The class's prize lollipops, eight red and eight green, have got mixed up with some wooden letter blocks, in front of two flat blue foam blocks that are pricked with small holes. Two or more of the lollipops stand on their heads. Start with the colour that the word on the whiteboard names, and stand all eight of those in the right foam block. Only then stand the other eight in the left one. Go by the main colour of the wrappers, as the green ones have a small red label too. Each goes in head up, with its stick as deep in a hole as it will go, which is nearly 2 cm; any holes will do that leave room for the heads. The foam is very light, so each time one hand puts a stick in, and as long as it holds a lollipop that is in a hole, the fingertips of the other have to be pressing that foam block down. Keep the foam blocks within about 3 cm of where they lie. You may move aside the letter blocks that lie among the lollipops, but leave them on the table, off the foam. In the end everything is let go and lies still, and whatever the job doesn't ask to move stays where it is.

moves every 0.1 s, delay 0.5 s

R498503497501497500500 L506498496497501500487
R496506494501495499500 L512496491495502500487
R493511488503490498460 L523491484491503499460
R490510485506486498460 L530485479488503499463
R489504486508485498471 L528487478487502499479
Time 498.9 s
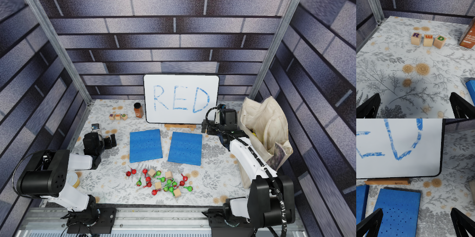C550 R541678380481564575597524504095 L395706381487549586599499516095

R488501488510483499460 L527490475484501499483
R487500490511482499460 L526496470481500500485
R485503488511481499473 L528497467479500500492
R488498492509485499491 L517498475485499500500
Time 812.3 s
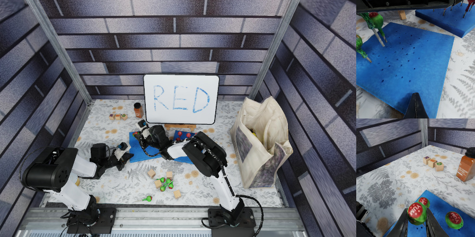C550 R442696379419528551557516581024 L436717357568550554560505420000

R498500495504497503490 L498512490492499501500
R498497495504497503490 L498512490492499501500
R498496495504497504490 L499512490492499501500
R499494495504497504490 L499512490492499501500
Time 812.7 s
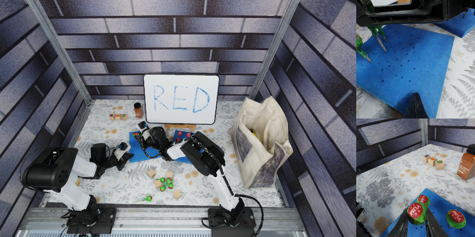C550 R441699379419528551556516581024 L436717357568550554560505420000

R499495495504497503490 L499512490492499501500
R499495495504497503490 L499512490492499501500
R499495496504497503490 L499512490492499501500
R499495497504498503490 L499512490492499501500
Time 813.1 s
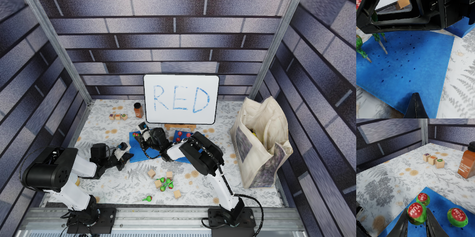C550 R441700379419528551556516581024 L436717357568550554560505420000

R498494498503499503490 L498512490492499501500
R499495499 L498512490492499501500
R499497500 L499512490492499501500
L499512490492499501500
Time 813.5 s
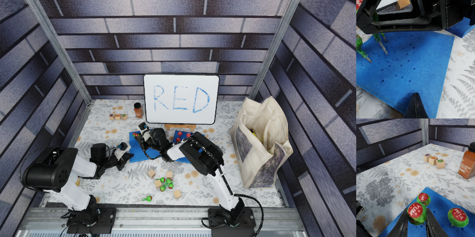C550 R441700378418527551556516582024 L436717357568550554560505420000

L499512490492499501500
R500502499 L498512490492499501500
R500502499 L499512490492499501500
R500502499 L499512490492499501500
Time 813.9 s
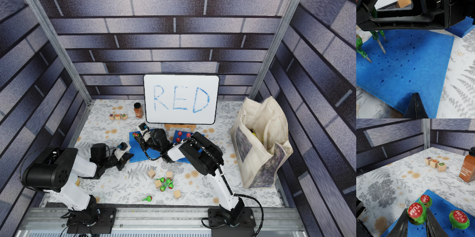C550 R441699378417523550554515583024 L436717357568550554560505420000

L499512490492499501500
L498512490492499501500
R498504501496501501490 L498512490492499501500
R497506503493502503490 L499512490492499501500
R498509503493502502490 L499512490492499501500
R499508502493501500490 L499512490492499501500
R500505502494501499490 L498512490492499501500
R500506501494501497490 L499512490492499501500
R499505500495500498490 L499512490492499501500
